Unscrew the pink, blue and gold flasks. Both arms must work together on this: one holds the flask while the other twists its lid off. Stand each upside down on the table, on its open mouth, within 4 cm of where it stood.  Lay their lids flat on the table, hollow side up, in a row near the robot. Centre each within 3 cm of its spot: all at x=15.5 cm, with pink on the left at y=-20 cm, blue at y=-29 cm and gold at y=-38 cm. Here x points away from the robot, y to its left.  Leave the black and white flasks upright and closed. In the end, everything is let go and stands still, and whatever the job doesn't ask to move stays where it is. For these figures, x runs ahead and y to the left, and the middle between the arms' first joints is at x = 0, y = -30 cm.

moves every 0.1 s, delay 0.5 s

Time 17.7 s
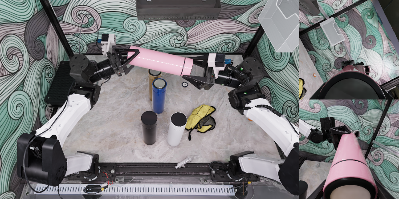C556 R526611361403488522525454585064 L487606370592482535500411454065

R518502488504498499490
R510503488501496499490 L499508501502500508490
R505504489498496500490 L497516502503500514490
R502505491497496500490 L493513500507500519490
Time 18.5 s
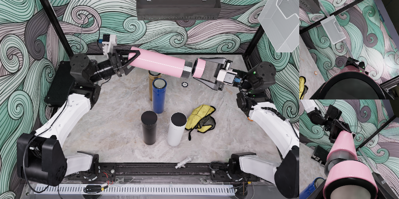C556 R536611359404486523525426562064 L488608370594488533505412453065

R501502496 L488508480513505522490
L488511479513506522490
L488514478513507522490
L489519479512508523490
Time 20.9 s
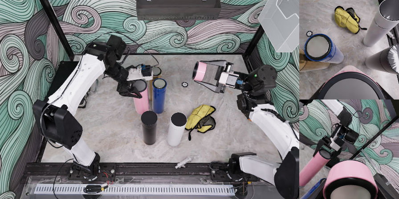C556 R536612357403487520524428565064 L487650361560580495488503401065

L498504491496500499490
L497504489495500499490
L497504489495500500490
L498502489495500499490
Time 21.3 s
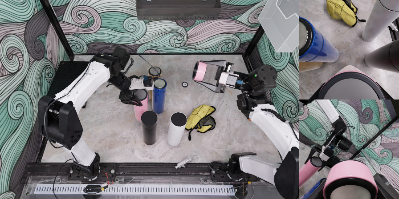C556 R536612357403487520524428565064 L487658361559581494486502401065

L499499491496500499490
L499498493497500499490
L500497495
L501498497
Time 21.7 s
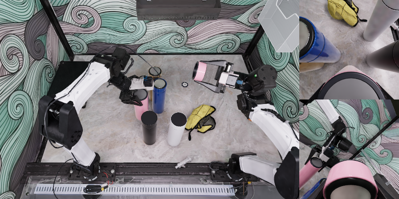C556 R536612357403487520524428565064 L487660361558581493486502401065

L501499498
hold
hold
hold
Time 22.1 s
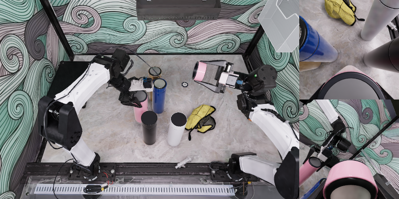C556 R536612357403487520524428565064 L486660359558581492486500401065

hold
R499496503498504503490 L500504501
R498493506496508507490 L500509501
R495490504493511513490 L500512500
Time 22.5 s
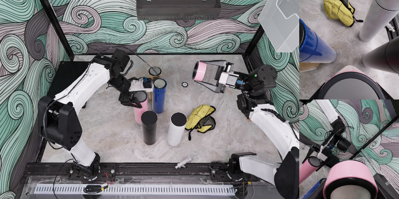C556 R536612357403487520524428565064 L487659358559580491486499401065

R493488502490513518490 L500512502
R492487499489513522490 L501508504
R493486498489513524490 L501504505
R495488497490512524490 L501503506503500499518
R497489496490511523490 L501503506502500499518
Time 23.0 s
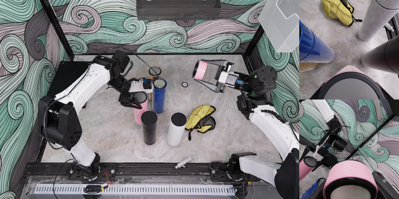C556 R536611358405483527531431565064 L486662357558581489486497401065

R499489495492509520490 L493493501500501500515
R501489495493507518490 L483485494497503502500
R501491495496504514490 L476473497498501502500
R500493494497502511490 L474466500498499502500
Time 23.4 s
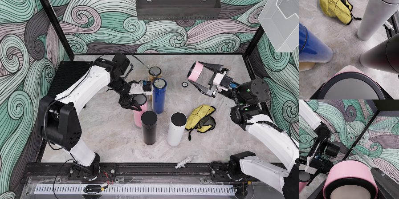C556 R531611356413470539549446568064 L486663357559580489486497401068

R500492495499500508490 L476455497496490497500
R500491495501500506490 L480447492493483492500
R501490496502499504490 L492443487491475486500
R500492495502498503490 L503441487490470481500
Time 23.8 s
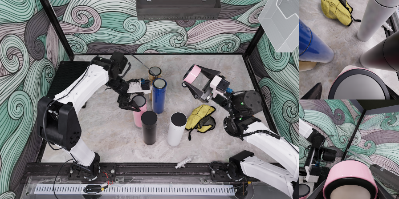C556 R530611354421462548561460568064 L483658358560579489486497401082

R500493495502498503490 L516452488487471479500
R499493495502498503490 L523463492485473479500
R499494495501498502490 L528476498483477479515
R499496497 L531480503484479479515
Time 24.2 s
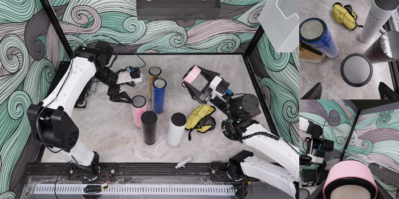C556 R530611354424460551564464568064 L477642358568573499500498400082

R499498499 L532479507486480478508
R500498499 L531476509488480478500
R500498499 L531472511488480476500
R500498499 L531471514488479474500
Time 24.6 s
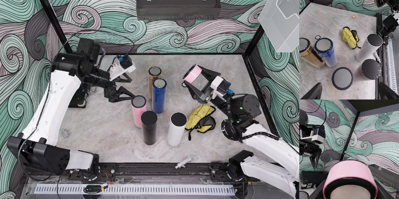C556 R530610353424458550564465568064 L482627350581558511524485404089

L530469518488478471500
L529466520487477469500
L528460523486477464500
L528455524484476460500
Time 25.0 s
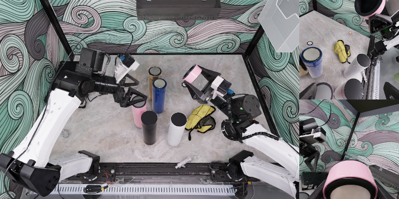C556 R530610353424457550564465568064 L491623345590542516532464412097

L531459526483478459500
L534461527482480460500
L543471532486484470500
L550481535490487480500
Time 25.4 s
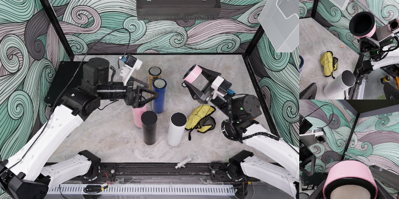C556 R530610353424457549564465568064 L501619342595522522531442425097

L545484535495489487500
L537476532500490490500
L527470527504490490495
L523472522505492491495
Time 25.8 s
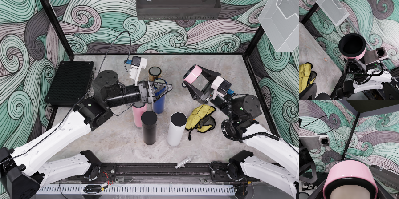C556 R530610353424458549564465569064 L514614344596500530518421442097

L515481517504492493500
L508486515503493495500
L503487513502493495500
L502486513503493495500
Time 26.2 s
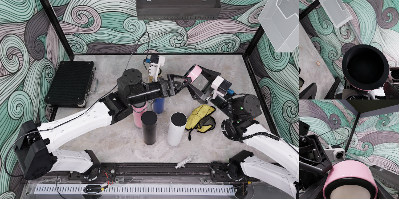C556 R530609353424457549564465569064 L528615350595499532517416449095

L502488513502493495500
L502489513502493495500
L502490511502494496500
L501493508502495497500
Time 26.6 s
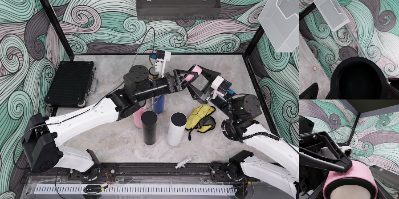C556 R530609353424457549564465569064 L531613351595497532515416448093

L500495504501497498500
L500498502
hold
hold
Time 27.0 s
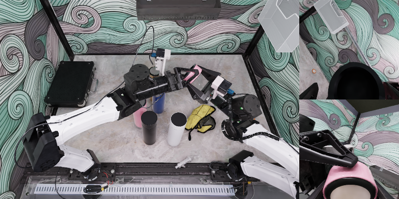C556 R530609353424457549564465569064 L532611353593495536515416448093

L501502499
hold
hold
L499504497
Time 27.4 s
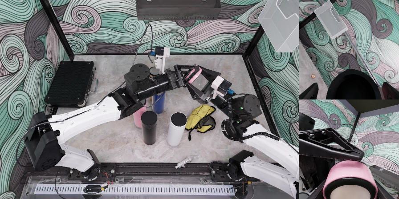C556 R530609353424457549564465569064 L532610355592492538515416447093

L497506494499499502500
L497507493
L495509493498499503500
L494509496498499503460
L494510498498499503460
L495511498498499503474
L495510497499500503483
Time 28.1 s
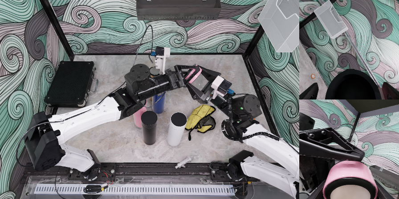C556 R530609353424457549564465569064 L533610354592492538515416447093

R500501500500500500523 L496506498499500502483
R500501500500500500523 L497502498500501501483
R505504497500500500517 L490506497502505506490
R510506494 L483509496504509510490
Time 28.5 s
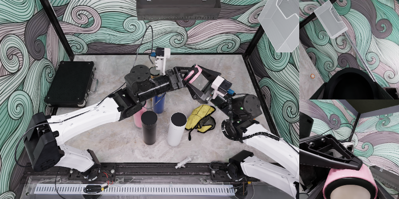C556 R530609353424457549564465569064 L532610353592492539515416447065

R517509489 L467517483510515518490
R520516487 L455522469516519524490
R522517489497500499500 L443532449521524528490
R518518489495498499500 L437540437523527530490
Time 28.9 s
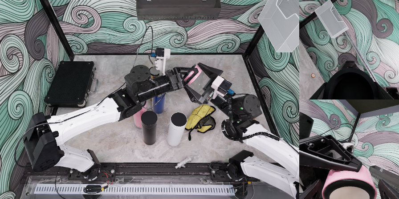C556 R530609353424457549564465569086 L532610353592494538516416448065

R512519493493497498500 L435552433523528529490
R507519496492496498500 L436558433522527527490
R499528510485499495508 L443563435520526523490
R492540525478501493508 L448563438518525520490
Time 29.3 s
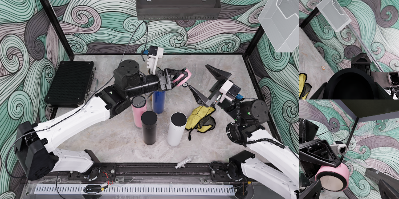C556 R537607348426453548566462565086 L519612349596506528523427436065

R484550537469504489505 L457562444517523516490
R481552544465507486500 L462560450517521513490
R477551544462509483500 L471561458517521510490
R478553543461512480500 L476560466517520508490
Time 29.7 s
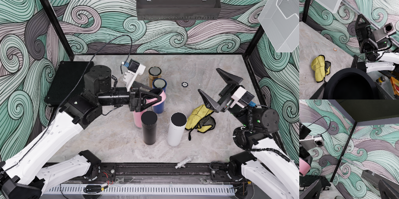C556 R542607344426452547566461564089 L497622333596524514524454415065

R479556537460513477500 L483563479519520506490
R481558532460513476500 L487564489521520505490
R484558525461514475500 L492569503522520503490
R486558519461514474500 L497573516521519502490
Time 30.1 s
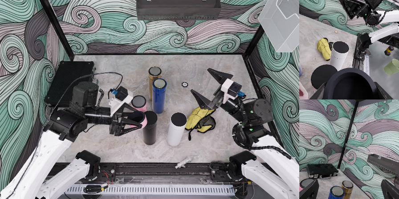C556 R536616354423474559564474572094 L484639320592538506516476404065

R488555512462514474500 L501572521517517500490
R490552509463514475500 L505565523515514497490
R489550505465514476500 L505554520512509496490
R488549503467514476500 L504548517509505495490
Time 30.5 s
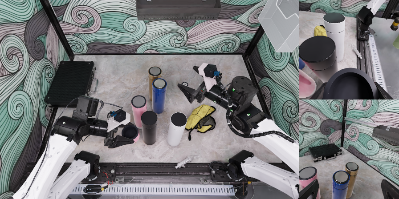C556 R526627365427513568567488574094 L479661319588547500502495400065

R488542500473512479500 L504537516507502495490
R490536500477511482500 L504531515505500495490
R494528499484508487500 L504525508501500496490
R494520500489506491500 L503522501496500497490
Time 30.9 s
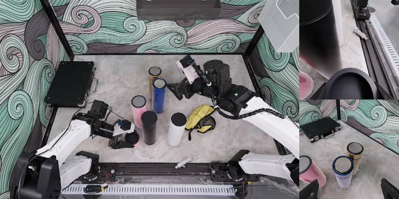C556 R518637371441550563572496569094 L479686325585551489488498401065

R499516499493504494500 L502513496495501498490
R500512499495503496500 L501506493495501498490
R502511499496502497500 L501500493497500497490
R501510499497502497500 L500499492496500498490
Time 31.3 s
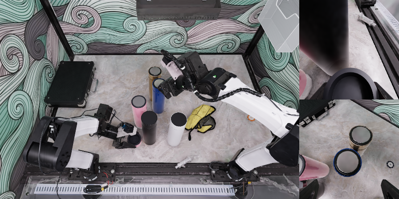C556 R511645373456572554577498564094 L480699329585551490487503401065

R500509500497502498500 L500499491495500498490
R499509500498501498500 L499500489494500498490
R499508500 L499500490494500498490
R499505500 L500499491495500498490
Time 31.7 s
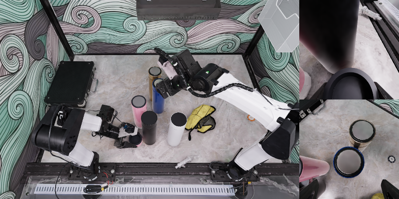C556 R511646372460576552578498562094 L480702331585551490487503401065

R500503500 L501498493496501498490
R500502499 L501498495497500498490
R500502499 L501498497
hold
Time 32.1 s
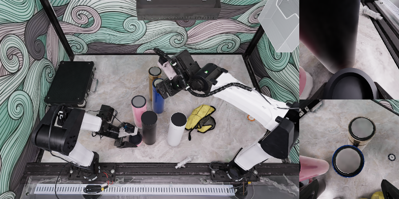C556 R511648372462577551579498562094 L480702330585551490487503401065

hold
hold
hold
hold
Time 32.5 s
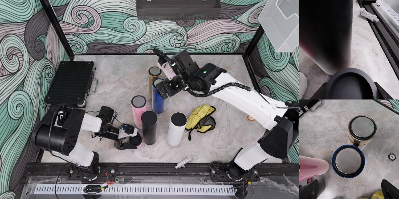C556 R511648372462577551579498561094 L480702329586549488487500401065

hold
hold
hold
hold
